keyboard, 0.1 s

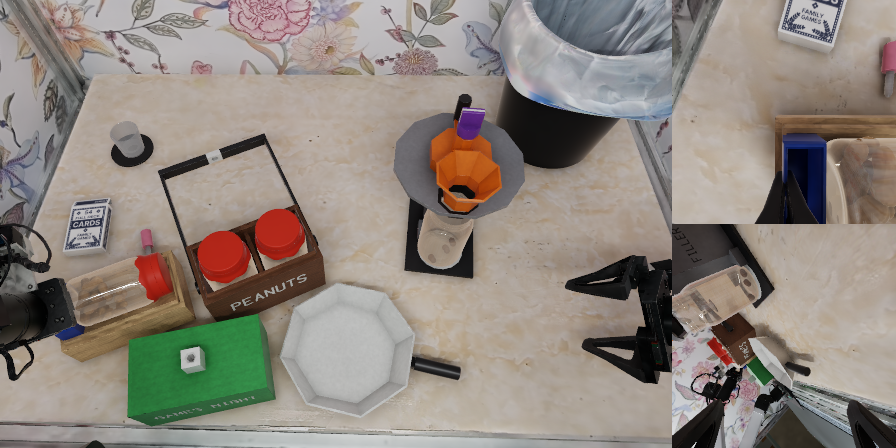R 306 589 206, -73 62 29, 35 70 -62, 92. L -410 628 232, -17 90 40, 93 1 38, 3. Camera 710, -2 86 51, 100 2 0

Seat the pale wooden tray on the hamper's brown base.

L> r6 x3
